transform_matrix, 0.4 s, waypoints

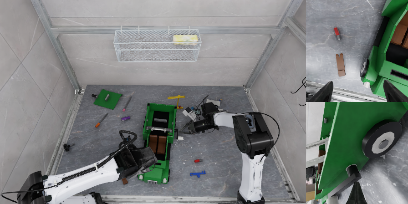R 375 -83 50, -2 88 -48, 38 -44 -82, 0. L 164 154 128, 39 8 -92, 24 -97 2, 81. Camera -111 65 899, 63 0 -78, 0 -100 0
right matrix: 0.925 0.380 -0.022 0.375 0.200 -0.436 0.878 -0.083 0.324 -0.816 -0.479 0.050; gripper: 0.000
left matrix: 0.889 0.238 0.392 0.164 0.226 -0.971 0.077 0.154 0.399 0.020 -0.917 0.128; gripper: 0.081

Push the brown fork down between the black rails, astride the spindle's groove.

left matrix: 0.841 0.348 0.414 0.125 0.314 -0.938 0.150 0.186 0.440 0.004 -0.898 0.090; gripper: 0.082
